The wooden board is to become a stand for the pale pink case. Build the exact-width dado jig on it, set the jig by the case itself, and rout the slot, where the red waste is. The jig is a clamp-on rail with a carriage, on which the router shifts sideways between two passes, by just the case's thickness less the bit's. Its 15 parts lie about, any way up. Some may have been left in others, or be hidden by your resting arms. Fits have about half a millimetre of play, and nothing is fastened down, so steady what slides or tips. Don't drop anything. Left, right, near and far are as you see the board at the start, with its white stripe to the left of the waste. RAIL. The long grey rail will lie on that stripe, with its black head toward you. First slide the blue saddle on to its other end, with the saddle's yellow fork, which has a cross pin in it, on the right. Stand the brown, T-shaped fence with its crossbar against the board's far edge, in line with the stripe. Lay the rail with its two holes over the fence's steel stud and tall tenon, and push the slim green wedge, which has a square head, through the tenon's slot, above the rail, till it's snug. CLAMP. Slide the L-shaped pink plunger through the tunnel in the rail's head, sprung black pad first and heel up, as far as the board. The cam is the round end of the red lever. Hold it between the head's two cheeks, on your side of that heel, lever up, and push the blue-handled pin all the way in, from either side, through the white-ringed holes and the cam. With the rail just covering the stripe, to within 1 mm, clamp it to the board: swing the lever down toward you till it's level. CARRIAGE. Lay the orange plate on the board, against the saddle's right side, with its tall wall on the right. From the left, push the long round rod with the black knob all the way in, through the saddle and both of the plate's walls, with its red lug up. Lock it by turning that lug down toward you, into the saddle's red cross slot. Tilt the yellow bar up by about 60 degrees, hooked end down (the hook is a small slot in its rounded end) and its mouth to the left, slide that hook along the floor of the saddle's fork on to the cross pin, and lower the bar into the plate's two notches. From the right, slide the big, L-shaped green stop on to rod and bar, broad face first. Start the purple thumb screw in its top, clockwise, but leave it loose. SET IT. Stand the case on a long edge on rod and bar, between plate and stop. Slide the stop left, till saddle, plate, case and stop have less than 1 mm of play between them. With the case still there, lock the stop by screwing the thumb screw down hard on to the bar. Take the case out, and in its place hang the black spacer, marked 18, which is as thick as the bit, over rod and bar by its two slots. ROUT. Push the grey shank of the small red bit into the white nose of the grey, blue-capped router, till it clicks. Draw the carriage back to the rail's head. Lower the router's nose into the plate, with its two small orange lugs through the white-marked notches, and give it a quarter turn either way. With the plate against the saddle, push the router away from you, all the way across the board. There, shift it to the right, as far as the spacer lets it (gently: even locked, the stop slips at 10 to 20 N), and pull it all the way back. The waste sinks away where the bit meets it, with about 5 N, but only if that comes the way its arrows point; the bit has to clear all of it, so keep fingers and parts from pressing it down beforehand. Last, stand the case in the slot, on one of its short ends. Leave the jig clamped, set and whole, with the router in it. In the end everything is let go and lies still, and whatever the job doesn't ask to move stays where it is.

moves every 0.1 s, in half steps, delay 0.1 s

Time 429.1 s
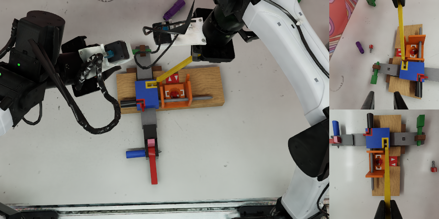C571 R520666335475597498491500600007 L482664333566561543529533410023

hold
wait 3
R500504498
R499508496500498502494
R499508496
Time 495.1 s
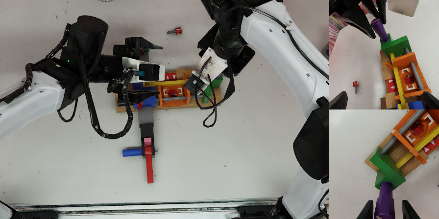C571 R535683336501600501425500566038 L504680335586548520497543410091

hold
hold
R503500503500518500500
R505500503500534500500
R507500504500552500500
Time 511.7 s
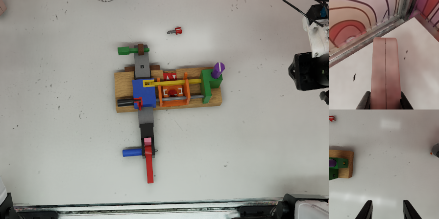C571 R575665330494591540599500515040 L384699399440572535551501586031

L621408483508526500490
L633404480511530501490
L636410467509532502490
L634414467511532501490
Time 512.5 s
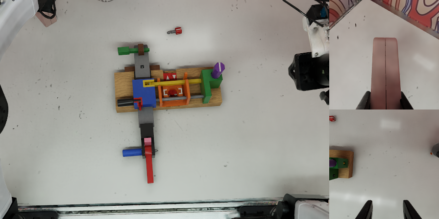C571 R575665330494591540599500515040 L424683386453573550575503566031

L614438418512534497490
L610442413512534497490
L608442412510532498490
L610442413509530496490
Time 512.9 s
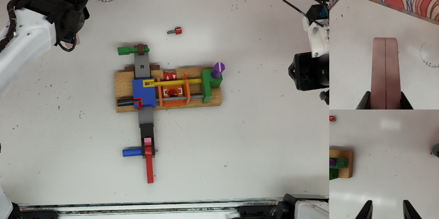C571 R575665330494591540599500515040 L446676369466573559588502548031

L618444426507526496490
L623450429503520497490
L624462436501514498490
L628464444502508500490
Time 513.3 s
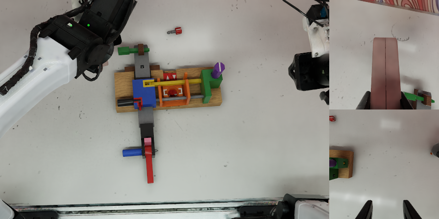C571 R575665330494591540599500515040 L467670355479573566595500531031

L628476452504506499490
L628496452501506504490
L623512449499506506490
L624512451501506506490
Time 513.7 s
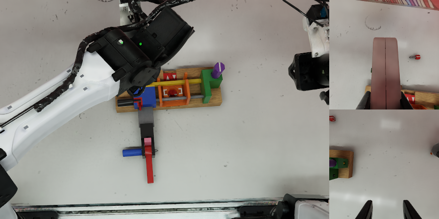C571 R575665330494591540599500515040 L492666346488572568598498520031

L624516451505506503490
L624520451505506503490
L609538457505504503490
L594552464505500503490
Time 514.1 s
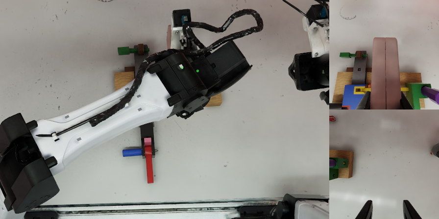C571 R575665330494591540599500515040 L515670336494573569599498510031

L549542482505496505490
L520520499505494505490
L495496514507492502490
L494484518508492500490
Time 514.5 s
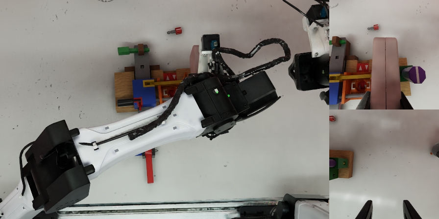C571 R575665330494591540599500515040 L525678330496573568600500507031

L494488518508492500490
L494488516508492500490
L495492514506494501490
L496500509
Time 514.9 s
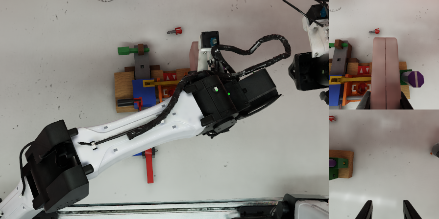C571 R575665330494591540599500515040 L525676331495571570600498509031

L497506505
L500508500
L500506498
hold
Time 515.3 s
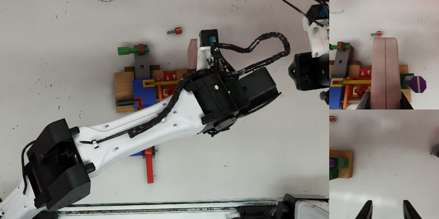C571 R575665330494591540599500515040 L524676332493570571599499510031

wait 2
L499502502500498500490
L495506505
L493510506500496500490
L493514506
L495514505
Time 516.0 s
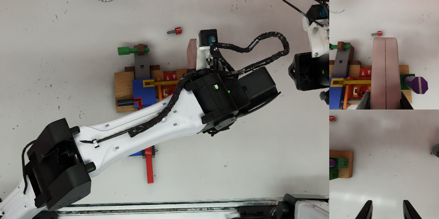C571 R575665330494591540599500515040 L524676333493571570599499511031

L497514503
L497514503
L496514501
L496514501
L498510500
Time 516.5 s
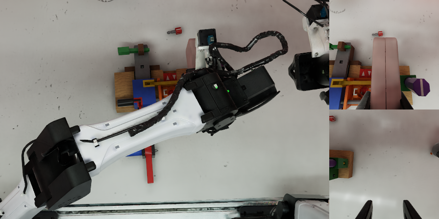C571 R575665330494591540599500515040 L524677333492571570599499512031

hold
hold
hold
hold
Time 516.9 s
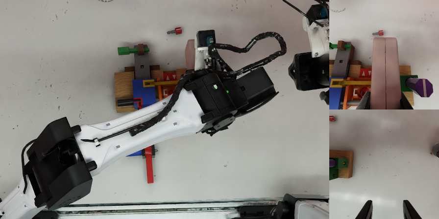C571 R575665330494591540599500515040 L523678333492571570599499512031

hold
L500504500
L500508502
L500510502
L500514500
L500516500
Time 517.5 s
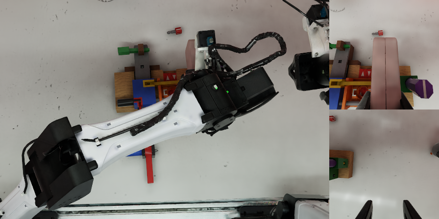C571 R575665330494591540599500515040 L524678333492570571599499512031

L500518500
L502512500
L500510498
L500504498
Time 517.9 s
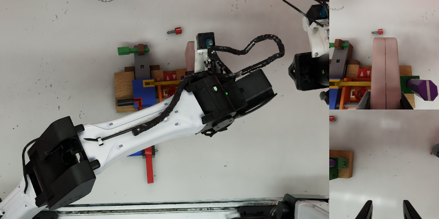C571 R575665330494591540599500515040 L524680333492570571599499512031

hold
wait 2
L500510498
L500516498
L500514498
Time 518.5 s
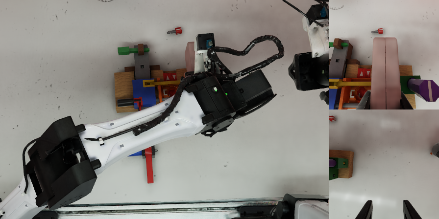C571 R575665330494591540599500515040 L524682333492570571599500512031

L501512498
L501512498
L501516498
L501512498
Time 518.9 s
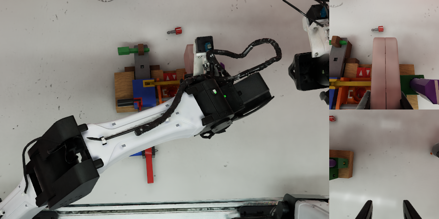C571 R575665330494591540599500515040 L523684333491570570599500512031

L503512497
L503512497
L503510497
L503506497
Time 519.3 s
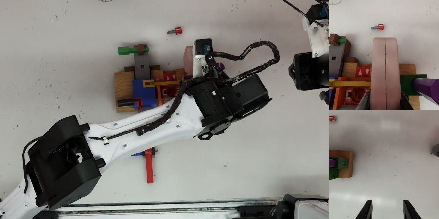C571 R575665330494591540599500515040 L523686333491570571599500513031

L503504495
L503504495
L503504495
L503504495
L501504496
L501504498
L500504498
L500504498
L500504498
L500504498
L501504498
L500504498
L500504498
L500504498
R488508503498484500460 L501504498498500499514
R479518507494468499460 L501504498498500499512
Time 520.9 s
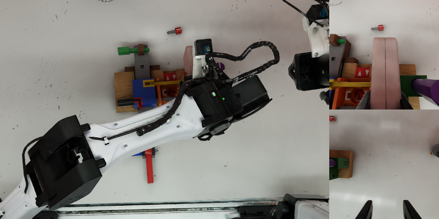C571 R575665330494591540599500515029 L523686333491570571599499513031

R466530511492450500482 L504492483498500499511
R458540512490436500500 L509472469
R448542515493422504500 L506452459
R438544515494412508500 L510434448
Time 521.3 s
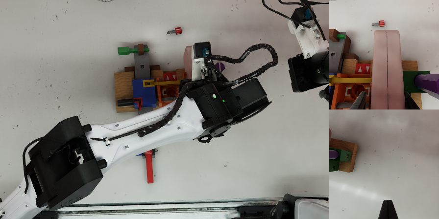C571 R572670331487593533594501535000 L523688331491571569599500513043

R430548517499404511500 L490408461500502500500
R425546521502398516500 L468388477496504501500
R423542523509396520500 L431394488475522508500
R422540525514396525500 L406394494455538511500
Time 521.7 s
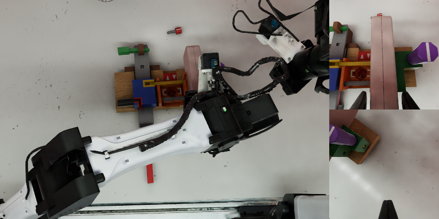C571 R563680332472594518570508571000 L524683323491574567599504509043

R419540524520396530500 L392418498446560507500
R419540522521398536500 L393452491441576504500
R417540522527400541500 L406488478448592496500
R416540521527402545500 L432498475456602482500
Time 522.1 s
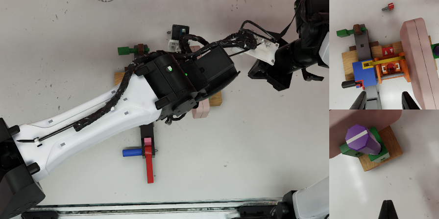C571 R554689336455589505528510595000 L506675325500589545599507488043

R435522512523430536500 L447498476473610465500
R456502507517456527500 L457488484488612450500
R473486498511478518500 L465482490509610436500
R481484498505488513500 L472476496524608428500
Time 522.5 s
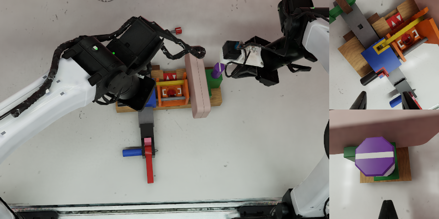C571 R546695338444582496496502600000 L489683322523596517586489449043

R485486498500492510500 L480476501543604424500
R485488498500494508500 L483474506557598420500
R488492495498496507500 L483482508571590421500
R491498490495498505500 L484486510583584420500
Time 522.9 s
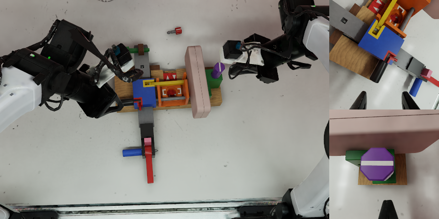C571 R545693339441581497492498600000 L478690320556583506553470421043

R496502491494500501500 L498504515587572427500
R499504494 L509518520587560435500
R499504496 L520502524569544452500
R501504498 L523478525553530466500
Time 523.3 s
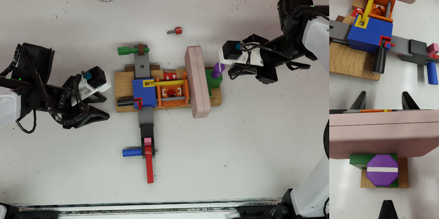C571 R544692338439579495491499600000 L473698318577563506525479405043

L520450532543518475500
L516450525533512482500
L510460516521508487500
L507464513516506490500
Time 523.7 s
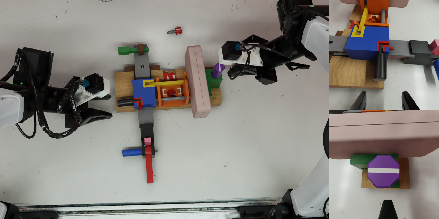C571 R544692337439579495490500600000 L476699320584554507513493401043

L507468511512504491500
L505474511511502493500
L502480510507502496500
L502488508
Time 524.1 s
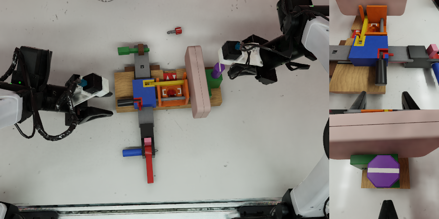C571 R544692337439579495491500600000 L476696321586550508511497401043

L501494506
hold
hold
L499504496
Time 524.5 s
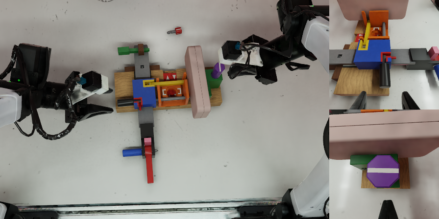C571 R544692337439579495491500600000 L477695322587549509510500401043

L500502498
hold
hold
hold
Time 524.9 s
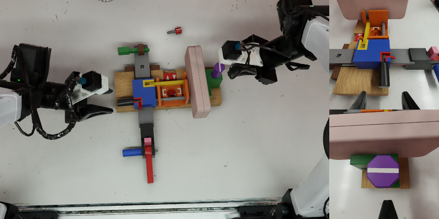C571 R544692337440579495491500600000 L477695322587549508510499401043

R496508501 L511510501
R492512500 L521516503500502502500
R488520501 L528520505
R485524498 L529526507
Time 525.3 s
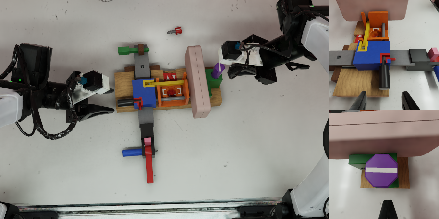C571 R544693338440580495491500600000 L477694322587549508510499401043

R485522499 L521530511
R490514500 L517530512
R493508504 L515528513
R494506501 L517528510
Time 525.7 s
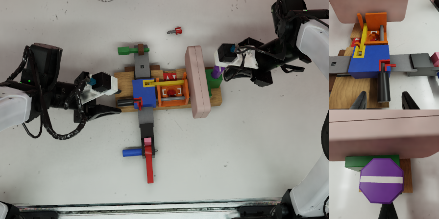C571 R542695337440580495491500600000 L482696322587548507508500400043

R494506499 L516528508
R495504497 L514528507
R495506497 L508524506
R495504497 L503524505
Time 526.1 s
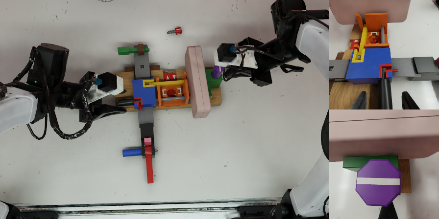C571 R542696338440580495492500600000 L484697323587548507508500400043

L499522504
L499522502
L500524500
L498524500
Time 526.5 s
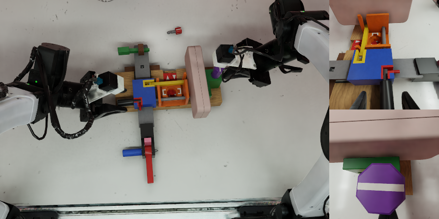C571 R542696337440580495491500600000 L484697323587548508509501400043

L500520498
L500514498
L499508496
L499506496
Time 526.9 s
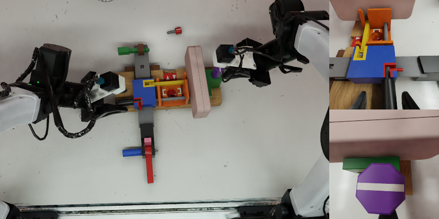C571 R542696337440580495491500600000 L485699324587549509510500400043

L499504496
L499502496
hold
hold
L500500500500502500460
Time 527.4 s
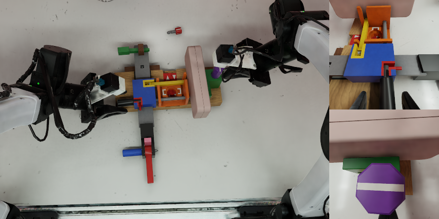C571 R542696337440580495491500600000 L484700323586550508510499401043

L500500500500502500460
L500500500500502500480
L500500500500502500485
L500500500500500500485
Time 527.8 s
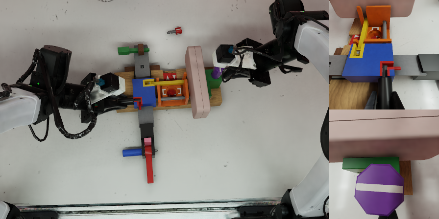C571 R542696337440580495491500600000 L484700323586550508510499401017

L500500500500500500485
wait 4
R498498500499500502500 L502498500501502498490
R494498499 L504496499
R489498499 L504494499
R485496498499498504500 L504494499
R481494498 L504494499
R479494499499498506500 L504496499
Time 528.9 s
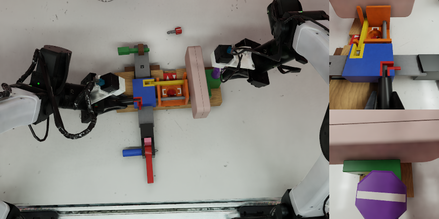C571 R541696337440580494491500600000 L484700323586550508510499401017

R479494499500500508500 L504496499
R475492500502500508500 L504496499
R473492500502500508500 L504496499
R471490501502498508500 L504496499
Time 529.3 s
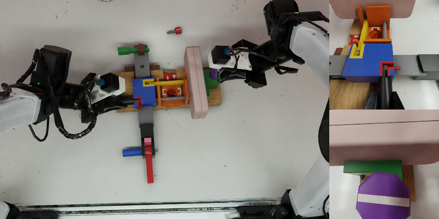C571 R539697336440580493490501600000 L484700323586550508510499401017

R476488502502498508500 L504496499
R478488501504498507500 L502496500
R480488503504498507500 L502496500
R482488502504498507500 L502496500
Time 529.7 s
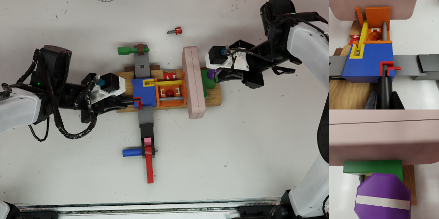C571 R538697336440580493491502600000 L484700323586550508510499400017

R484488502504498507500 L502496500
R484488504504498507500 L502496500
R486488503504498507500 L502496500
R486488503504498507500 L502496500
R486488503504498507500 L502496500
R488488503504498507500 L502496500
R488488503504498507500 L502496500
R488490503502498508500 L502496500
R488490503502498508500 L502496500
R488490503502500508500 L502496500
R488490503501500506500 L502496500
R490490502501500506500
R490490500501500506500
R490490500501500506500
R490490500501500506500
R490490500501500506500
R490490500501500506500
R490490500501500506500
R490490500501500506500
R487490499501498506500 L502496501
R485490499500498508500 L504494499501502498490
R483488498500498508500 L504494501
R481488498500498508500 L504494501
R481488498500498508500 L504494499
R481488498500498508500 L504494499
R481488498500498508500 L504494499
R481488498500498508500 L504494501
R481488498500498508500 L504494501
R481488498500498508500 L504494501
R481488498500498508500 L504494501
R481488498500498508500 L504494501
R481488498500498508500 L504494501
R481488498500498508500 L504494501
R481488498500498508500 L504494501
R481488498500498508500 L504494501
R481488498500498508500 L504494501
R498486500501500504500 L499498502500500500490
R514486505500502502500 L493502504500498500490
R520466505502502500534 L493502504
R527446508502504500534 L493502504
R527416510505500497523 L495502503
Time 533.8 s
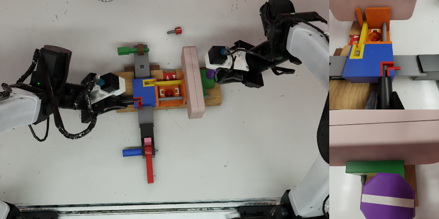C571 R538696336439579492491503600022 L484700323586550508510499401017

R526394514510496491500 L495502503
R527384502510482473500 L495502503
R534392486507472453500 L495502503
R533420473510458430500 L495502503
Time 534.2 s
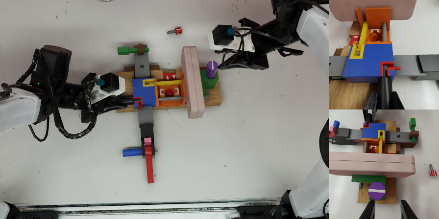C571 R534676341435576497485491599033 L484700323586550508510499400017

R539452466512450413500 L495502503
R549492463513446400500 L495502503
R558520469515446393500 L496502501
R571544480514456400500
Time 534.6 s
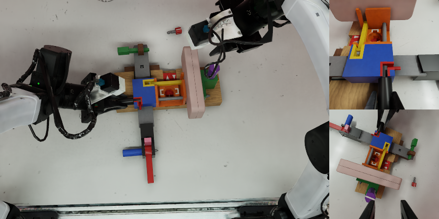C571 R525660337455589497456481588033 L484700323586549508510499400017

R579552493515464410500
R584574506515478426500
R582596515513486437500
R579580520510494448500
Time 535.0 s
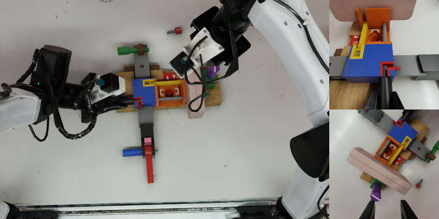C571 R524664333478598497435488575033 L484700323587549508510500400017

R571536530515498459500
R565502538519500469500
R567500529515502470500
R566500525513502470500
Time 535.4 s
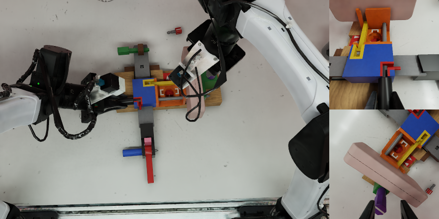C571 R526674332488599495431495572033 L484700323587549508510500400017

R567500523511504469500
R562500518509504471500
R555500515508504473500
R546500511507502478500
